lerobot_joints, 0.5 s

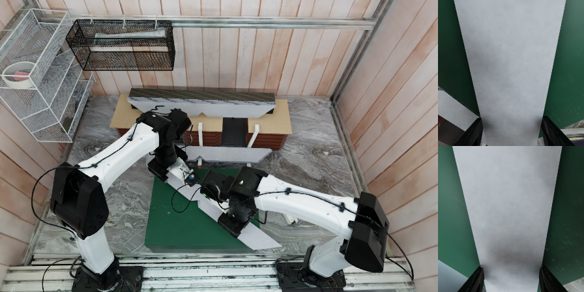R joints 62 87 71 -74 1 11, 124 -77 137, 1 1 -100, 76 -65 0, 59. L joints -31 105 91 -76 1 98, 291 126 138, 0 0 -100, -77 64 0, 59. Camera -123 -11 898, 56 -2 -83, -2 -100 1
{"right_j1.pos": 62.2, "right_j2.pos": 86.9, "right_j3.pos": 71.2, "right_j4.pos": -73.5, "right_j5.pos": 0.6, "right_j6.pos": 11.3, "right_grip.pos": 65, "left_j1.pos": -31.1, "left_j2.pos": 104.9, "left_j3.pos": 91.4, "left_j4.pos": -76.4, "left_j5.pos": 0.7, "left_j6.pos": 98.4, "left_grip.pos": 65}

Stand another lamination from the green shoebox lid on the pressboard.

{"right_j1.pos": 63.0, "right_j2.pos": 95.7, "right_j3.pos": 92.6, "right_j4.pos": -89.2, "right_j5.pos": 27.3, "right_j6.pos": 3.8, "right_grip.pos": 53, "left_j1.pos": -25.1, "left_j2.pos": 92.2, "left_j3.pos": 88.0, "left_j4.pos": -60.4, "left_j5.pos": 3.7, "left_j6.pos": 96.7, "left_grip.pos": 53}
